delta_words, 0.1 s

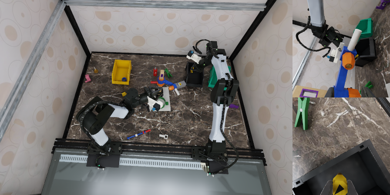R 321 881 694, -39 87 30, 60 -1 80, 18. L 79 786 455, 91 2 42, 11 95 -28, 37. Camera 978, 0 89 47, 100 0 0

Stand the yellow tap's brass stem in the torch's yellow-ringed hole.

R left 2 up 35 near 25 tipnear 3 ccw 1 tipleft 5 close 18 L left 4 down 15 away 3 tipnear 6 ccw 7 tipleft 3 open 1
